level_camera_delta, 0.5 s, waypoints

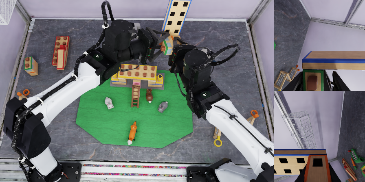R 119 591 416, -19 24 95, -16 95 -27, 31. L 78 577 412, 84 29 45, 18 -95 27, 51. Camera 863, -2 93 38, 100 2 0

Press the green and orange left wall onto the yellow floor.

R500500500500500500469 L505507501499500499501
